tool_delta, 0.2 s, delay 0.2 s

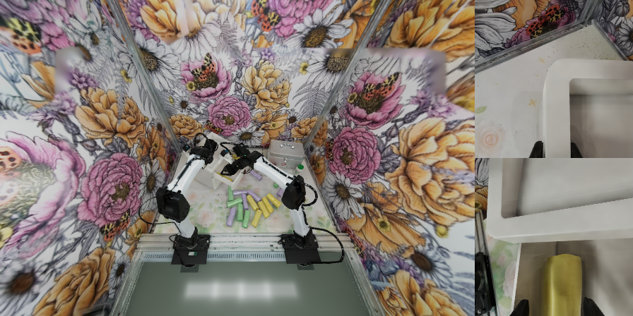R -77 676 465, -76 65 0, 38 44 81, 44. L -257 638 515, -59 68 44, 50 -12 86, 17. Camera 901, 1 76 65, 100 -1 0

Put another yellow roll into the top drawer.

R534480440507530489509 L500500500500500500486
